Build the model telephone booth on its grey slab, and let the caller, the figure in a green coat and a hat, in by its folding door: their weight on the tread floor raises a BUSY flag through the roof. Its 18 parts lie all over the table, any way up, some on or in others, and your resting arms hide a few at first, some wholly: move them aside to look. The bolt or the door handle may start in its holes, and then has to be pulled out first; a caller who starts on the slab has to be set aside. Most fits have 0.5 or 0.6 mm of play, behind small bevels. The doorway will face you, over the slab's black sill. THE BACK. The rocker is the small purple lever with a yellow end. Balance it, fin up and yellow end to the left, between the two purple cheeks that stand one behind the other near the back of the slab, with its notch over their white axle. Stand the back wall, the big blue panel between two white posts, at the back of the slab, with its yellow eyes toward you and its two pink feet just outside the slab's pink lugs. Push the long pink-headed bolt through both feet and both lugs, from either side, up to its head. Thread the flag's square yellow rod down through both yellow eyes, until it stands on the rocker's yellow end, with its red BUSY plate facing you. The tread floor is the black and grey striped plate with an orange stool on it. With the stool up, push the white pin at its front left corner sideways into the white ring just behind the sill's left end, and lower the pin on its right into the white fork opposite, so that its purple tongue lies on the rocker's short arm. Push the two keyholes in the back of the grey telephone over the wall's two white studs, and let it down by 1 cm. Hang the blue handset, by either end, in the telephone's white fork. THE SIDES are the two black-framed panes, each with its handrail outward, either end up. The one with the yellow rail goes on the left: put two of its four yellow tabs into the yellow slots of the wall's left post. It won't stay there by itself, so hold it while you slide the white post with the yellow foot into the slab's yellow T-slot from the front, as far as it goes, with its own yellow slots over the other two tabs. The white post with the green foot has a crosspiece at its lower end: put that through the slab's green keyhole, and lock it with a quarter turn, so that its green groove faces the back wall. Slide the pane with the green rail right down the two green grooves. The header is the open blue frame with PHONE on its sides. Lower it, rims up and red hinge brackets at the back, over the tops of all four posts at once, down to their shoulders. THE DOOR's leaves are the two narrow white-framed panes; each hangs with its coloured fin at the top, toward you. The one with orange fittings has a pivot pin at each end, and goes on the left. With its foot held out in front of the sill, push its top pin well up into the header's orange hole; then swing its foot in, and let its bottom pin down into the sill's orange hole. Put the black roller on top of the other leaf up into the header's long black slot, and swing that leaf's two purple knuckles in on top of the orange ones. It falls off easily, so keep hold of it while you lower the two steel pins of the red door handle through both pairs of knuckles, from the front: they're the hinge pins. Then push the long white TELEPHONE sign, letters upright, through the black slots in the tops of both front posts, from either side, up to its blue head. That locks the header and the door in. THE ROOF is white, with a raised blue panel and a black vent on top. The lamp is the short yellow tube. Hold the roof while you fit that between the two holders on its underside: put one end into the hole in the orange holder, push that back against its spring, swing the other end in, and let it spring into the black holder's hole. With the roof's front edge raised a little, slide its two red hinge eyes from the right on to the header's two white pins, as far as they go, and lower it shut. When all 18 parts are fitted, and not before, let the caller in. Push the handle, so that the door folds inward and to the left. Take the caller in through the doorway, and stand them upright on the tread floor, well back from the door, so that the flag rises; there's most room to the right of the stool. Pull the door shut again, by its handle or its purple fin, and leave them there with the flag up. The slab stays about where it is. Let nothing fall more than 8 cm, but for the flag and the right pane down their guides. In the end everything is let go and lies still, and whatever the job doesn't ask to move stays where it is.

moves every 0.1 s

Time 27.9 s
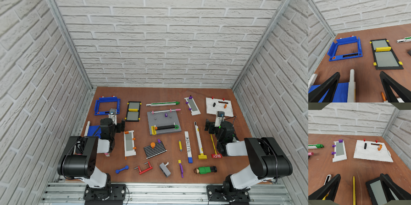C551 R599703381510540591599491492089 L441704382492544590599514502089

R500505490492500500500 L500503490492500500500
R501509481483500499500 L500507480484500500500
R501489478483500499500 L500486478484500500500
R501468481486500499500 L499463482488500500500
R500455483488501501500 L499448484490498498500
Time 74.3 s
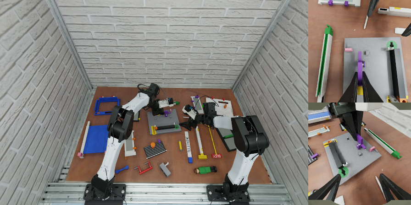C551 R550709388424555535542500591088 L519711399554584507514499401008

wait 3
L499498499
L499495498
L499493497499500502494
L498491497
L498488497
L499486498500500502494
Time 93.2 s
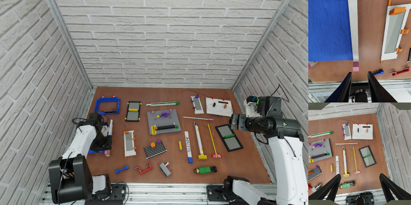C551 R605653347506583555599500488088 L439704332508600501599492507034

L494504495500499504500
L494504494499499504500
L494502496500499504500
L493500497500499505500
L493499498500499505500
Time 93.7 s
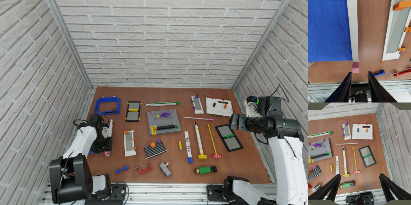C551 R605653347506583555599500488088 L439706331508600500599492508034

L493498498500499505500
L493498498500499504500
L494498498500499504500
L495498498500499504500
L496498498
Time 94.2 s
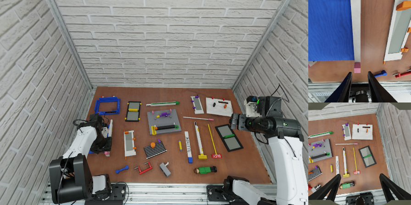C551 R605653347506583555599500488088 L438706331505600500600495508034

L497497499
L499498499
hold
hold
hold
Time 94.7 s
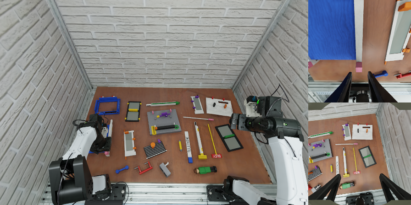C551 R605653348506583555599500488088 L437706331503600500600497509034

hold
hold
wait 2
L500507499
L500514498501501499500
L500518498
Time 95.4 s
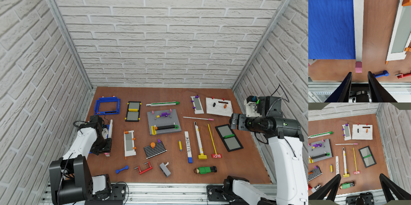C551 R605653348506583556599500488088 L438708329504600499600496509034

L499516501
L498513506503501500500
L498512507
L498510505
L499511504
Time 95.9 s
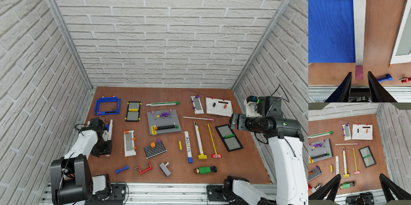C551 R605653348506583556599500488088 L437712329503600501600497509034

L499512503
L499514503
L499512503
L499508503
L499505503
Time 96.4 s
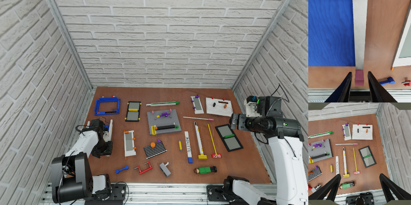C551 R605653348506583556599500488088 L437714329503600501600497509034

L499505502
L499505502
L499505502
L500504501
L500502501500501499473
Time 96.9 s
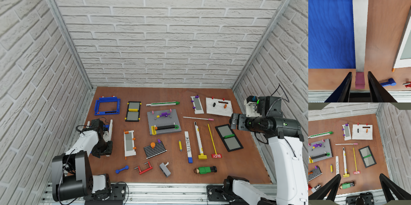C551 R605653348506583556599500488088 L437715330503600501600497508027

L500501500500501499473
L501501500500500499487
L501500500500500499492
L501500500500500499492
L501500500500500499492
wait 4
R492498505503501507500 L502494495497500499490
R484495510506502514500 L503487490495500499490
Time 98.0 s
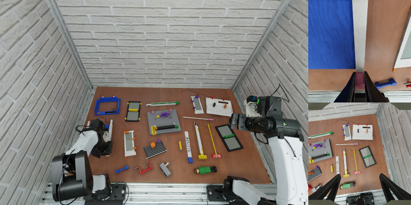C551 R605653348505583556599502488088 L437715330504600501600496508016

R476492515508502521460 L503480491495500499490
R471491517509502525460 L502475492496500499490
R467491517509502528460 L502471502501499500490
R465491516508501530478 L501469512507499501490
R464489514507500531487 L507468525514499500490
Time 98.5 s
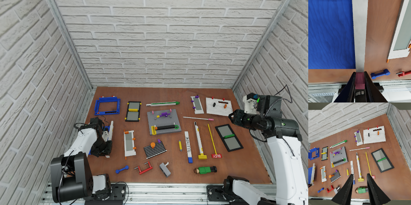C551 R596650354485575564594531486028 L439710328508600496599492508016

R463485512507498531500 L514469533519500499490
R465484509506497528500 L522468537521501497490
R467484506505497526500 L528466539523502495490
R471486504504496523500 L527465540524502495490
R473486503503496522500 L529463541525503494490
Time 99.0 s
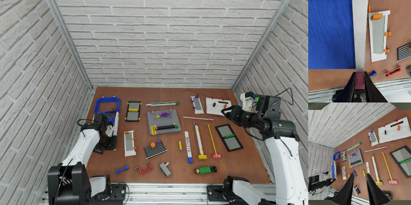C551 R586646357463563568580559489027 L448703335515598511599485502016

R473485502503495522500 L531461542525504493490
R475486501502495520500 L530462540525504492490
R474485499501494520500 L532460541526505491490
R474484497501493521500 L534458540526505490490
R475485496501493520500 L533458539525505490490
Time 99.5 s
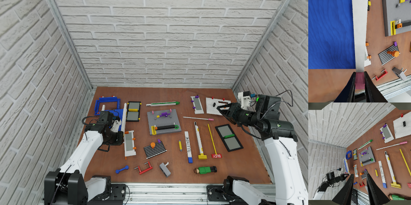C551 R578642357447552567564576492027 L459697342526593525597475492016

R475485494500492520500 L536455539526506489490
R475483493499491520500 L539452540527507487490
R477484493499491519500 L537452538527507488490
R476484491499490519500 L540449537528509486490
R476484489498489520500 L542446537528510485490
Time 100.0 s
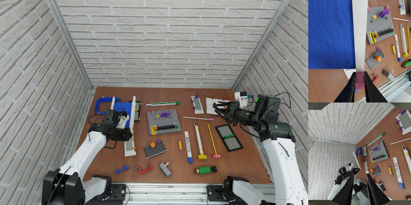C551 R572638356432540562546588495027 L471692348540585535591465479016

R478484489498490518500 L539448534527509486490
R479483486497489518500 L542446532527510485490
R478482484497487519500 L545445531528511483490
R481485485497488516500 L541447529526510485490
R481484482496486516500 L543447526526512483490
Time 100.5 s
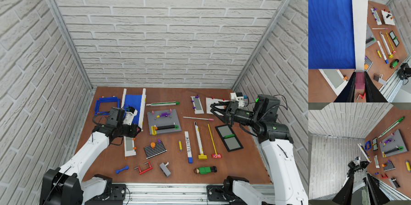C551 R566633353419527552528596494027 L484684353556572542582457462016

R481483480495485517500 L546448523526513483490
R483486482495486514500 L541452521524512484490
R484488479494485514500 L544451517524513483490
R484487477494484514500 L545450514525515482490
R487490480495486512500 L538454511523513484490
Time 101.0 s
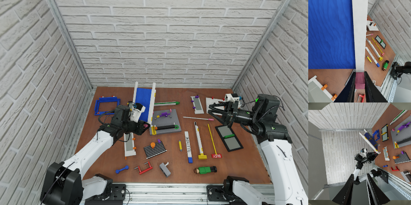C551 R561628347409515539513599490027 L497678356572557541569452446016

R488491480495486511500 L541452506524515483490
R489490479495486510500 L543448503525516481490
R491489482496488509500 L548446498526519479490
R492488486497491508500 L549445495527521478490
R486489492498494507500 L546444490528521477490
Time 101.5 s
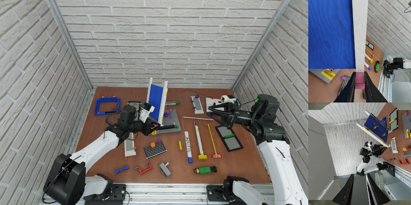C551 R558625343404507528503599485027 L511673354586540531549450429016

R478489496499496506500 L544443486528521477490
R472497496499494504500 L541443480529522477490
R473503496499495501500 L538442477529522477490
R483505499 L534445473529522477490
R492504502 L530449470528522478490
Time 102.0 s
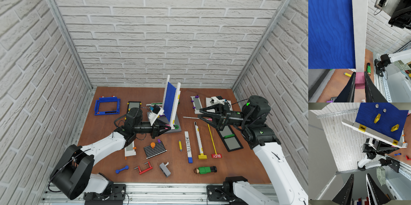C551 R549625340402504519501599484027 L524667347597519513521456413016

R498504505 L525453468526521479490
R499504504 L522457467525520480490
R499504503 L517461469523517481490
R499504502 L514464471521515483490
R499503502 L509466479518511486490
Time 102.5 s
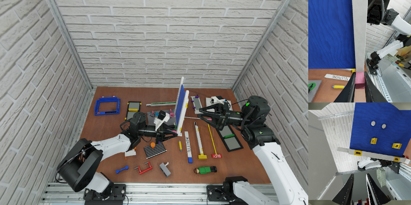C551 R549625341402505520501599484027 L531665337600506494496465407016

R499502501 L507467482517509487490
L507469483516508487490
L506472485515506488490
L506474485514506489490
L505474487514505489490
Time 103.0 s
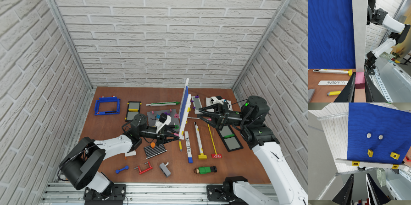C551 R549626341402505520501599483027 L533663333599502486487470406016

L505474488514505489490
L505476488512505490490
L505479488511505491490
L504480488510504491490
L504479490510503491490
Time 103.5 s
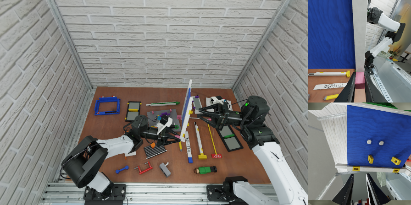C551 R549626341402505520501599483027 L534663330598500481482472406016

L503478493510502491490
L503476495511501491490
L502476495511501491490
L502476496511501492490
L502478496510500492490
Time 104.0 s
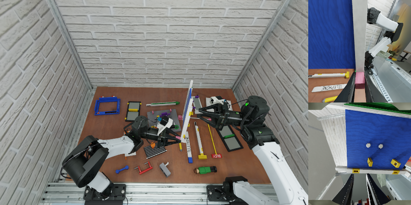C551 R549626341402505520501599483027 L534663329598499480480474406016

L501480498509500493490
L501482499508499494490
L500485501506499495490
L500488501504499497490
L500491501503499498490
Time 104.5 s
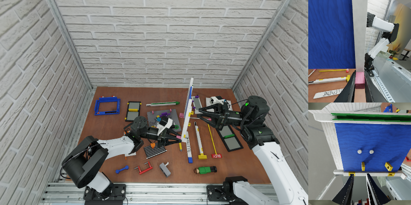C551 R549626341402505520501599483027 L534659328598495479478480404016

L500494501
hold
L501502502
L501503502
L501503502
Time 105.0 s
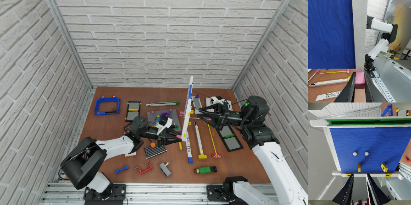C551 R549626341402505520501599483027 L534657328598494479478484404016

L501503501
L501503501
L500503501
L500503500
hold
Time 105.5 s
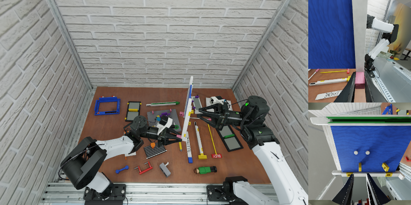C551 R549626341402505520501599483027 L534658328598495480479482404016

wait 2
R493500502
R488500503
R486500505
R488501507
R491501508500502501500
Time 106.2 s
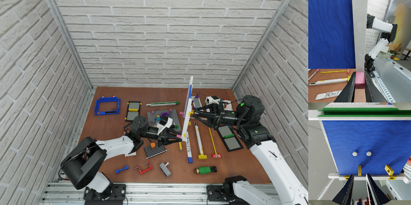C551 R544626341402505518502598483027 L534658328598495480479482404016

R491500507
R494500507
R494499506
R494499506
R492500505
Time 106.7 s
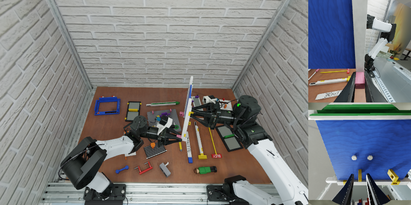C551 R541626342402505519501598483027 L534658328598495480479482404016

R494500505
R497500504
R500499504
R500499503
R500500502
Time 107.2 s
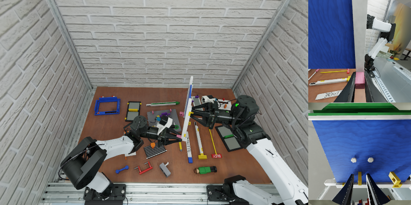C551 R540626342402505519501598483027 L534658328598495480479482404016

R500499502
R500500502501500500473
R500500502500500500473
R500500501500500500490
R500500501500500500494
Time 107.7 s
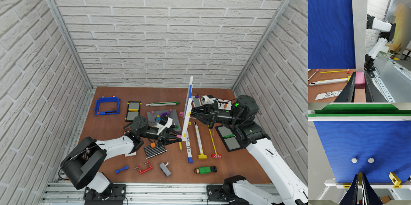C551 R540626343402504519501599483007 L534658329598495480479482404016

R500500501500500500494
R500500501500500500494
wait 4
L500500500500501500521
L500500500500501500521
L500501500499501500516
R501496497 L501503501497500502500
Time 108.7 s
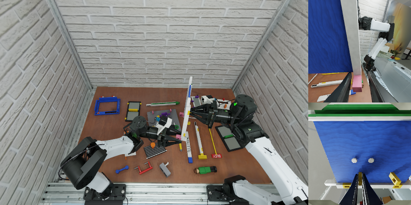C551 R540627344402506520502598481007 L534656328598493480479486403036

R501495496503500501494 L501505501496500502500
R501495496503500501494 L501505501496500502500
R501495496503500501494 L501505501496500502500
R501494496503500501494 L501505501497500502500
R501494498503500501494 L492504503497500502500
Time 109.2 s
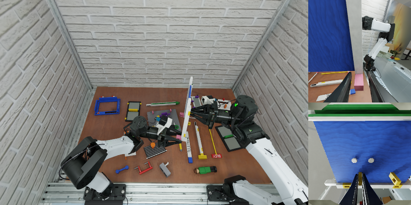C551 R540627343402505520501598481007 L534657328598494480479484404036

R500496499 L484504504
L484502503
L481501502
L482498500
L481496499
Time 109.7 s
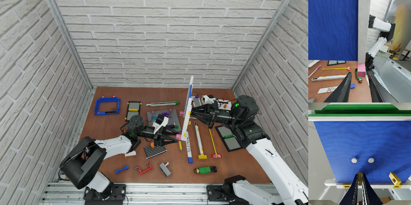C551 R540626343402504520501599483007 L530660331598496480479480404036

L482495499502501498500
L486493497503501498500
L487493497504501498500
L488493497504500498500
L486494498503500498500
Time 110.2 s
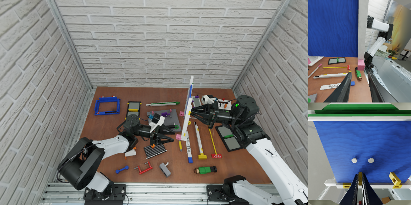C551 R540626343402504520501599483007 L526659331598495479479479405036

L486495498503500498500
L488495498503500498500
L492494497503500498500
L494493496503500498500
L495493496503500498500
